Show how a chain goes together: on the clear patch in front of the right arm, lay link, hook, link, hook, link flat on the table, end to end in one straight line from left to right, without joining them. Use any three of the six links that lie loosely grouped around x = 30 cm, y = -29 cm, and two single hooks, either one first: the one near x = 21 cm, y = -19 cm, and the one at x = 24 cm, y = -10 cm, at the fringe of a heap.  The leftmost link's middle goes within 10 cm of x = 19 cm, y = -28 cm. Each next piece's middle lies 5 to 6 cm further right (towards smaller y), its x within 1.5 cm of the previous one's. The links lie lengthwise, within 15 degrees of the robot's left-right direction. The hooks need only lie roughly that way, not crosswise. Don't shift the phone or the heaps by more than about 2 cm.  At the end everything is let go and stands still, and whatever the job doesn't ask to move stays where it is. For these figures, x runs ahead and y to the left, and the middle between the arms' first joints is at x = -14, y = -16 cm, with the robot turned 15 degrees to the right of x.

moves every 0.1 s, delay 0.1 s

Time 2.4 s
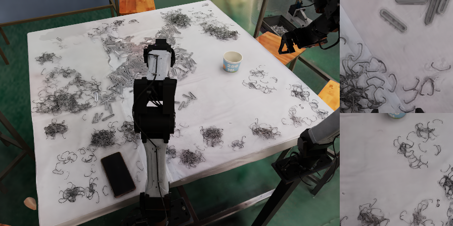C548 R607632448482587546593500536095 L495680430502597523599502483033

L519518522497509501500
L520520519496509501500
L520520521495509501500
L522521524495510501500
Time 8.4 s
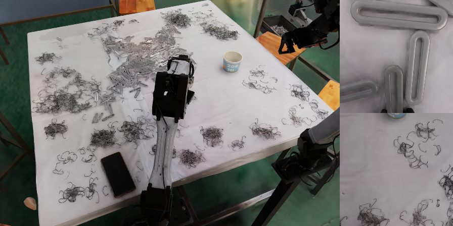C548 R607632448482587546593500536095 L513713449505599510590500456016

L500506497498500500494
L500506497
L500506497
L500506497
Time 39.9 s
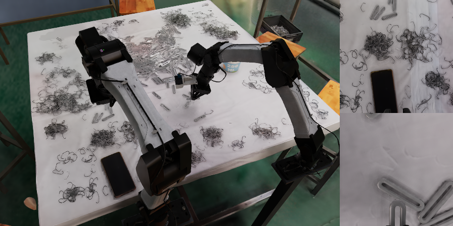C548 R527701457470595497487499599013 L459637389485588545594499533012

R531469495503479507500
R533475494503479507500
R534481493502478506500
R534485491502479506500
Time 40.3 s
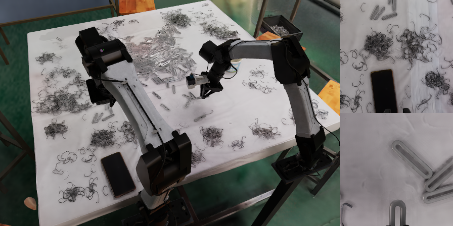C548 R539701456470595492470498595013 L459637389485588545594499533012

R531491493502479506500
R526494493502480506500
R521495495502481507500
R515492497503484507500
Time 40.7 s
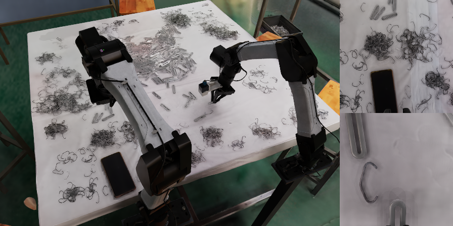C548 R550706453473595486454500589013 L459637389485588545594499533012

R507491498502489506500
R502491498500493505500
R498491498499496505500
R499494497498498504500
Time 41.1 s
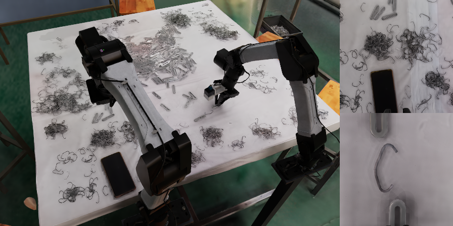C548 R553708453474595485447499585012 L459637389485588545594499533012

R499495497497499503500
R500495496497499503500
R500494496497499503500
R500493497497499503500
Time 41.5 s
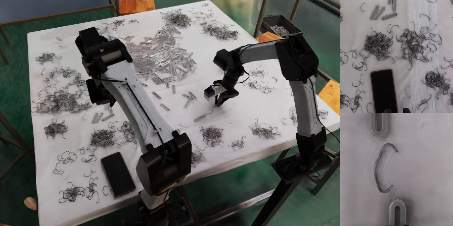C548 R553709453474595485446498584012 L459637389485588545594499533012

R500493496497499503500
R500493496497499503500
R500494496497500502500
R501496497497500501500
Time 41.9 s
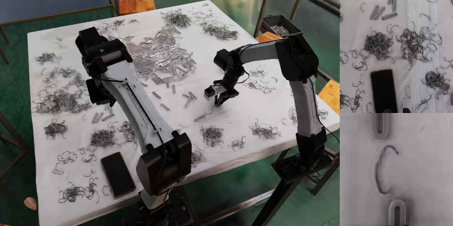C548 R552709453473595484446498584012 L459637389485588545594499533012

R501498497
R501500498
R500502499499500499500
R501504499
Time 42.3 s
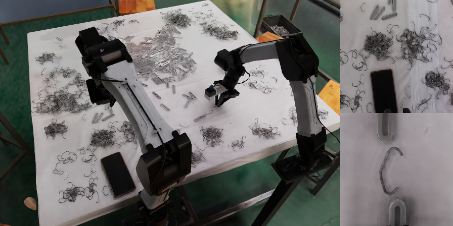C548 R553708452472594482446500584012 L459637389485588545594499533012

R501505499498500499500
R501504499
R501503500
hold
hold
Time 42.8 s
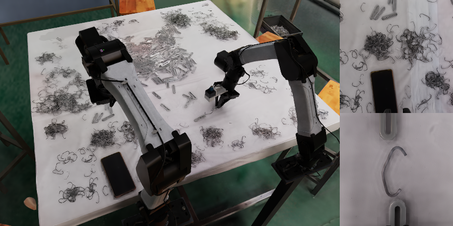C548 R553710451473594481445501584012 L459637389485588545594499533012

hold
hold
hold
hold
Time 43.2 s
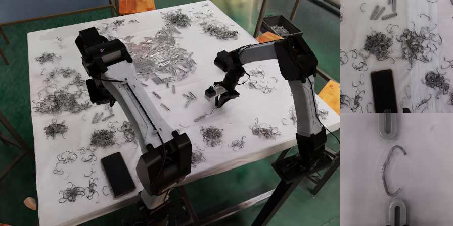C548 R553710452473594480445502584012 L459637389485588545594499533012

hold
hold
hold
R500500500500500500514
R500499500500500500512
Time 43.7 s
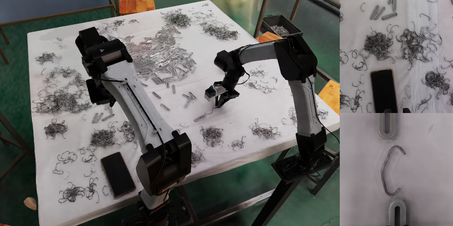C548 R553710452473594480446502584014 L459637389485588545594499533012

R500500500500500500508
hold
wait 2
R506481504
R512462508
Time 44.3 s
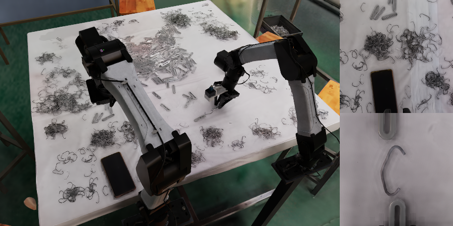C548 R553709452473594480445502584024 L459637389485588545594499533012

R504458502501506497500
R494460492501512495500
R481469478501517492500
R470475472502520491500
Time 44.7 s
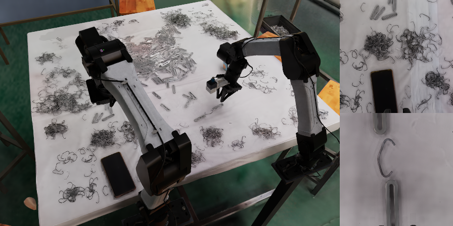C548 R554701453473594481451504587024 L459637389485588545594499533012

R474481480504517492500
R474485483505520492500
R473486486506523492500
R477486492506521493500
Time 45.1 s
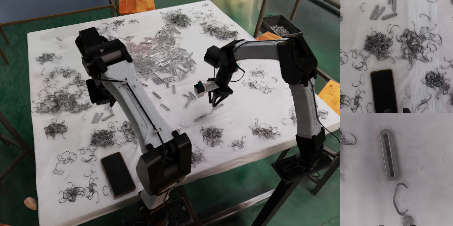C548 R544699444480596482464510593024 L459637389485588545594499533012

R471486489507521494500
R469489487507523493500
R476493489506520493500
R474497485505521492500
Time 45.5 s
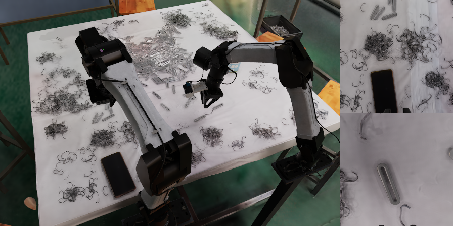C548 R535696439483598489482508598024 L459637389485588545594499533012

R474502484504523490500
R479503488503520491500
R476507484504520491500
R479509485504521491500
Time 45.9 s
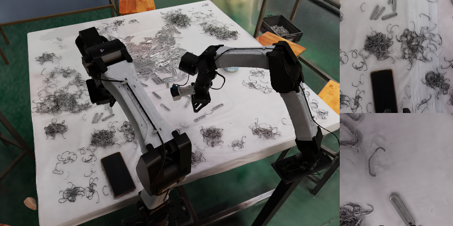C548 R525696432489599492500508600024 L459637389485588545594499533012

R478510487505520492500
R480508487505520491500
R484503490505520491500
R487500493505519492500
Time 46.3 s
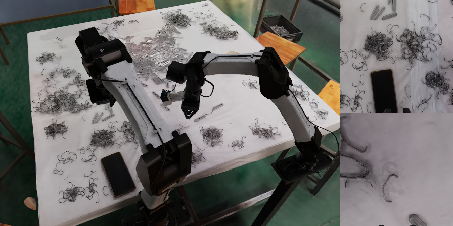C548 R517699428495600494515506599024 L459637389485588545594499533012

R494499496504515494500
R501504498504511494500
R503507501504509495500
R501510502504507496500
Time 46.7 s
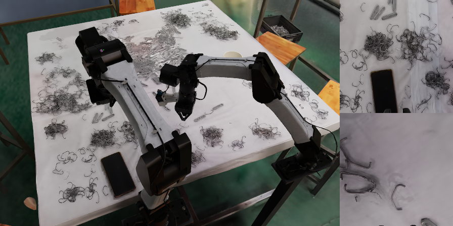C548 R515699426499600495529505596024 L459637389485588545594499533012

R499510502505505497500
R498510502505505498500
R498509502505504498500
R497509502505503499500
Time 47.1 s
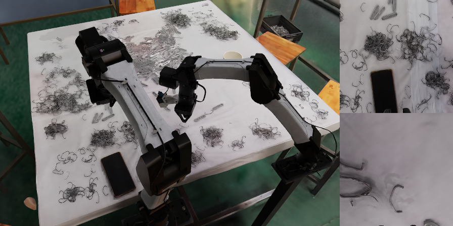C548 R516702426502600495535505594024 L459637389485588545594499533012

R497508502505502499500
R497507502505501499500
R497506502505501499500
R497506501505500499500
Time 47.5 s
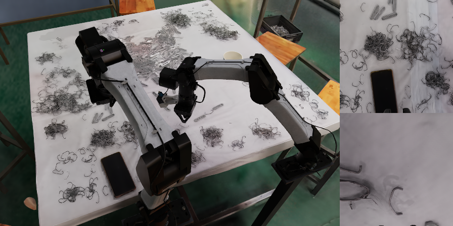C548 R516702426502600495536504593024 L459637389485588545594499533012

R497505501505500499500
R497504501505500500500
R498504501504500500500
R499503502
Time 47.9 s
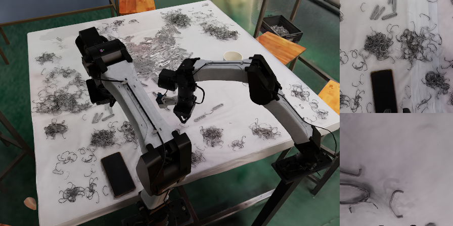C548 R515703425503600497536502593024 L459637389485588545594499533012

R499500503
R499499502
hold
hold
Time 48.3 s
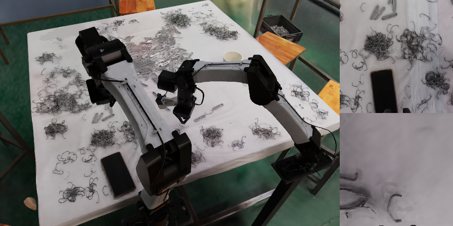C548 R515704426503600499536500593024 L459637389485588545594499533012

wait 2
R500505497500498501500
R499510495500497502500
R498511494501496503500
R495505496501496504500
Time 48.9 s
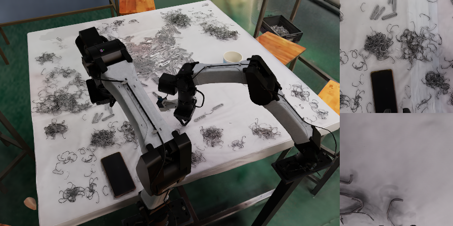C548 R516708425504600499536500593024 L459637389485588545594499533012

R492499498501497504500
R492496500501497504500
R494498500500498503500
R494500500500498502500
R495502500
R495504500
R495504500
R495504500
R495504500
R495504500
R495504500
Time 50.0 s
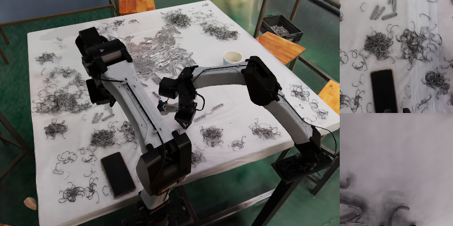C548 R517710424505600499534500594024 L459637389485588545594499533012

R495504500
R495504500
R495504500
R495504500500499502482
R495504500500499502482
R496504500501499501492
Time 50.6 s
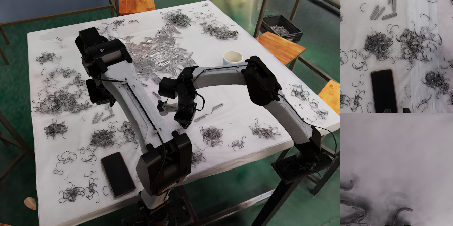C548 R516710424504600498534501594009 L459637389485588545594499533012

R499504502
R499504502
R499504502
R497482503502500504500
R495461505504501508500
R504448511504495507500
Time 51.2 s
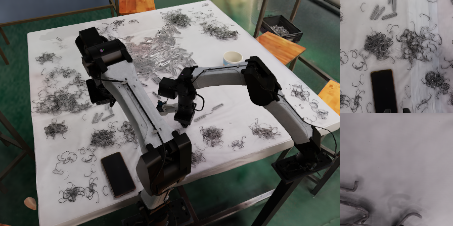C548 R516710424503600498534501594004 L459637389485588545594499533012

R512436516504489506500
R526442522504484503500
R537454528503482501500
R540468528502482499500
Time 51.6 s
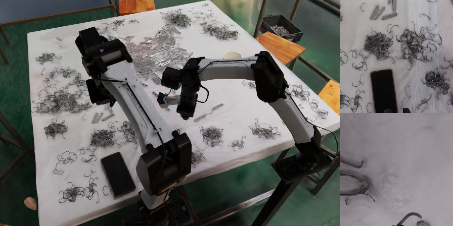C548 R518698429497600502522498598004 L459637389485588545594499533012

R543478526502481498500
R541482523502479498500
R537481521502480500500
R534478524503479502500
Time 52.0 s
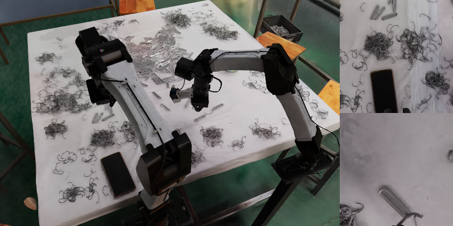C548 R530699436502600502507498600004 L459637389485588545594499533012

R534477527503479502500
R532478525503480502500
R533479525503479502500
R535481524503479501500
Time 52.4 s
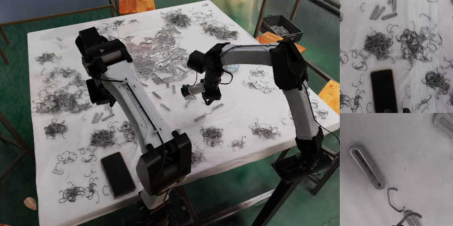C548 R542698445502600503488497599004 L459637389485588545594499533012

R534480523503480501500
R534484524503480501500
R535489524503479501500
R534493522503479501500
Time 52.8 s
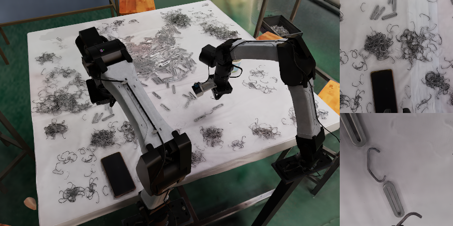C548 R553698453502600504470496595004 L459637389485588545594499533012

R532500521503479501500
R527502519503480501500
R522502516503482501500
R517500514503484502500
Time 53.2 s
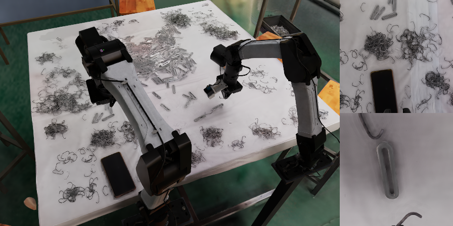C548 R563704459502600505454497589004 L459637389485588545594499533012

R511501508501489501500
R507502502499493500500
R504503498498496499500
R504506495496498498500
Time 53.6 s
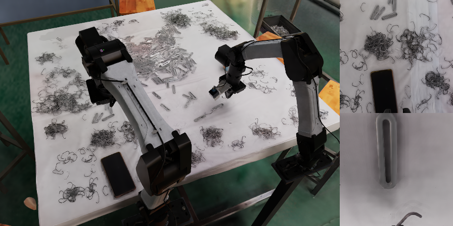C548 R565705462501600507447494584004 L459637389485588545594499533012

R505507493495499498500
R506504494495500498500
R505500495496500499500
R505497495497500499500
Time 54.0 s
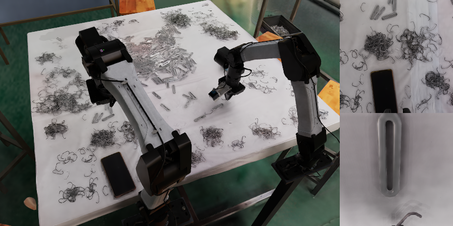C548 R565708461502600506445496584004 L459637389485588545594499533012

R504496495497501499500
R505497495497501499500
R505497495497501499500
R505499494497501499500
R504500495496501499500
R504502496497501499500
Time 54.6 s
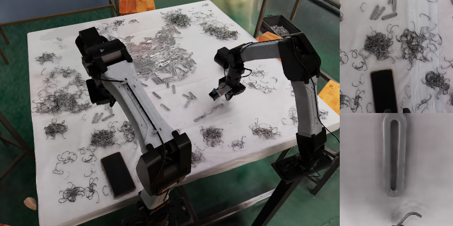C548 R566708461503600505445498584004 L459637389485588545594499533012

R503503496497501499500
R502504496497500499500
R502505496497500499500
R502503497
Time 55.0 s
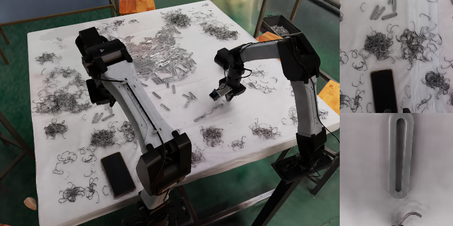C548 R566709460504600503445500584004 L459637389485588545594499533012

R501501497
R501500498
R501500498
R501500498
hold
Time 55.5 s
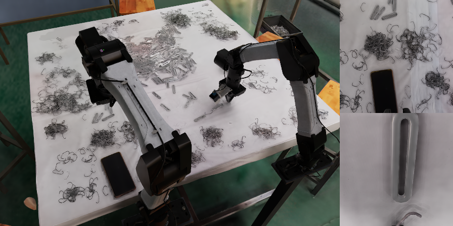C548 R566710460504600502445501584004 L459637389485588545594499533012

hold
hold
hold
R498499500
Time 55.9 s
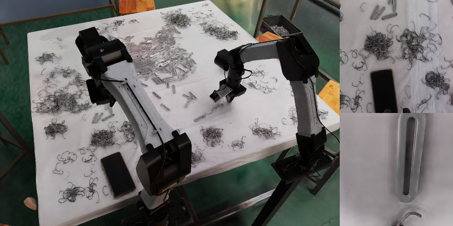C548 R567710459505600501446502584003 L459637389485588545594499533012

R498499501
R499499501
hold
hold
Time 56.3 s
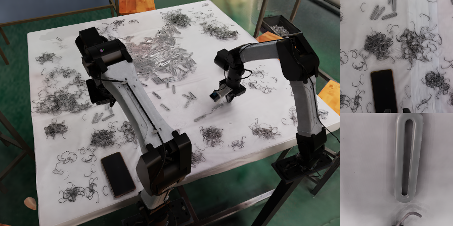C548 R567710459504600501445502584003 L459637389485588545594499533012

hold
R500499500500500500511
R500499500500500500511
R500499500500500500507
hold
